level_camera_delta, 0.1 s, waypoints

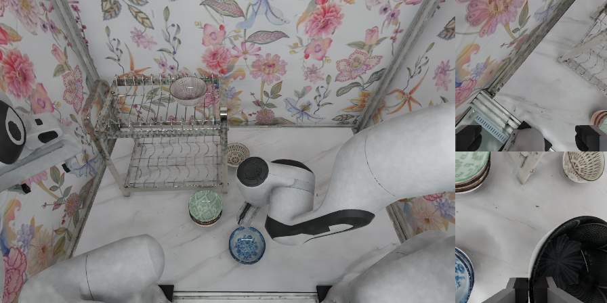R 105 717 399, 18 94 28, 54 -34 77, 5. L -415 493 331, 0 100 0, 77 0 64, 78. Camera 880, 0 77 64, 100 0 0

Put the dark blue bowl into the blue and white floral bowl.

R487500449500500498495 L500501500500502500500
